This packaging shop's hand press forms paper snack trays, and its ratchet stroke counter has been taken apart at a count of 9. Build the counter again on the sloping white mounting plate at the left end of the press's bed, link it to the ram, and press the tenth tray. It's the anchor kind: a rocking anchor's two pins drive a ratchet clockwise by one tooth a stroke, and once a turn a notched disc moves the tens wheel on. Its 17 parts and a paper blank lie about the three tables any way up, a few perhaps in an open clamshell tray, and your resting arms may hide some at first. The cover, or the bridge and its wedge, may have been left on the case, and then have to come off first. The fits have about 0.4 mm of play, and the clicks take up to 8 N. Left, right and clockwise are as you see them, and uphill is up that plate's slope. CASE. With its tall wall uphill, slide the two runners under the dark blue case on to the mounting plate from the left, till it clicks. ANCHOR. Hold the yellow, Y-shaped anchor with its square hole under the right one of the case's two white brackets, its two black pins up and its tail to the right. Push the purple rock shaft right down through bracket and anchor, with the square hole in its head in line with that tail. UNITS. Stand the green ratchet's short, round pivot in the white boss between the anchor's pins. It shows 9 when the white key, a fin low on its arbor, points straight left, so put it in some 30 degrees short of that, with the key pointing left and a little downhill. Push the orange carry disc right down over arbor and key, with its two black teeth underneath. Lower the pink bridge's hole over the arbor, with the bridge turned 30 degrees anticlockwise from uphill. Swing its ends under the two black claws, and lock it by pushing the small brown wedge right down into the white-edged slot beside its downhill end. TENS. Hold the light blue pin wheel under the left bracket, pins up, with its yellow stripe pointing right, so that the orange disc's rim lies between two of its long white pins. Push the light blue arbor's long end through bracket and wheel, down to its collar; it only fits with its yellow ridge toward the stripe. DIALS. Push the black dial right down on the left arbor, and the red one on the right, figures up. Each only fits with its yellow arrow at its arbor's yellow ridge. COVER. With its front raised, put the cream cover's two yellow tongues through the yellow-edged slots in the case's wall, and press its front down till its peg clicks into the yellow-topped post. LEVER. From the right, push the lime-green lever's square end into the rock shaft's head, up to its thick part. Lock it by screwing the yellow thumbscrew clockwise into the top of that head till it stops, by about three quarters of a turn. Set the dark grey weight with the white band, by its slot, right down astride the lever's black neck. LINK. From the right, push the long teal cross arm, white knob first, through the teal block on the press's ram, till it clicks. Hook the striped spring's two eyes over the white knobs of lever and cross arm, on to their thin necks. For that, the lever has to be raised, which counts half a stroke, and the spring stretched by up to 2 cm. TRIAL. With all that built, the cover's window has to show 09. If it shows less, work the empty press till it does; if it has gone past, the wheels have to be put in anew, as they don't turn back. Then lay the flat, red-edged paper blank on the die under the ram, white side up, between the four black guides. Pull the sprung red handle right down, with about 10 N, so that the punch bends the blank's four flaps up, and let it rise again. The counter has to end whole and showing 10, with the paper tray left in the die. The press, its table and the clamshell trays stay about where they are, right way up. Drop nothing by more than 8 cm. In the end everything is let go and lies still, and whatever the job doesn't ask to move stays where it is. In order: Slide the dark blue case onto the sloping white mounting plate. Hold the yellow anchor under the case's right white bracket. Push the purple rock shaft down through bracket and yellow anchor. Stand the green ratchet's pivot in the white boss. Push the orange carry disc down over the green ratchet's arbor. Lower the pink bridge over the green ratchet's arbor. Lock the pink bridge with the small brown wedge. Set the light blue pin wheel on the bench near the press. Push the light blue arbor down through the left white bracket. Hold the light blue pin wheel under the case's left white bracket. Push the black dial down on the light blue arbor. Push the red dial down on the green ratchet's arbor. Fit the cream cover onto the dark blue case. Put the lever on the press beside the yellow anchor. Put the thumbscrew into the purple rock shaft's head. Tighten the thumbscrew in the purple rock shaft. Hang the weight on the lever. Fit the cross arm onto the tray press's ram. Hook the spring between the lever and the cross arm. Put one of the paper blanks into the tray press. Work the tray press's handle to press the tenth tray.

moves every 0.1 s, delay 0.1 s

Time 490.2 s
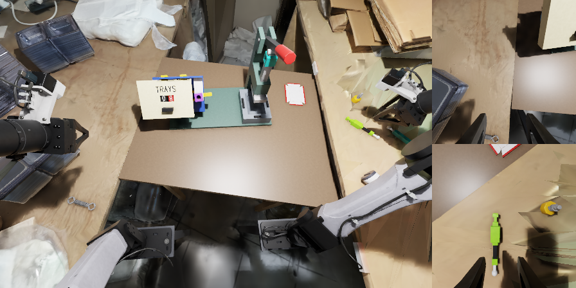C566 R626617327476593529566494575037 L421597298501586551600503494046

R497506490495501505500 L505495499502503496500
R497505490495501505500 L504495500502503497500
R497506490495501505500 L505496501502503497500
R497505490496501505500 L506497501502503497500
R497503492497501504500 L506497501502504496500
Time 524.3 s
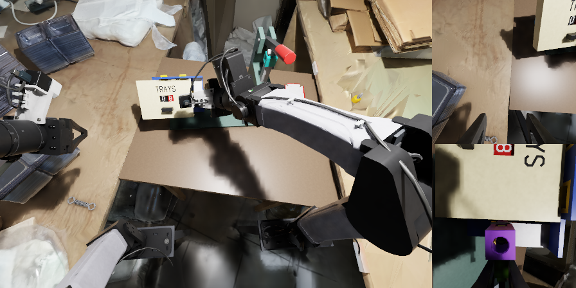C566 R495618343459568561492431572015 L422596298504585553600500492045

R499494505503515515490
R499494504503515515490
R499495503503514514490
R499496502503513513490
R499498501503509509490
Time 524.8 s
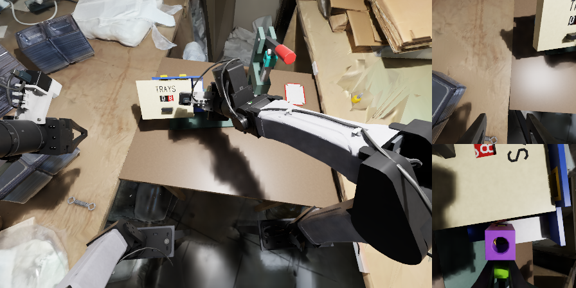C566 R495619342460563566512432572015 L422596298504585553600500492045

R499499500502506506490
R499501499501503503490
hold
hold
hold
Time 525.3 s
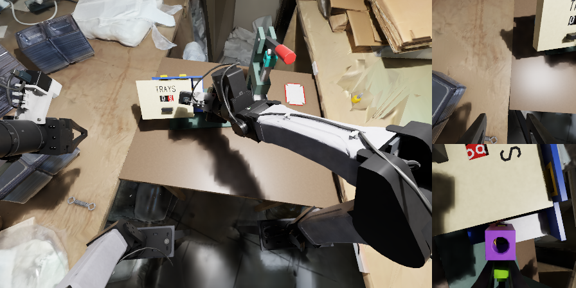C566 R495620341460561568519433571015 L422596298504585553600500492045

hold
R501499498
R502498496
R501498496
R501498496
R501498496
R502498496
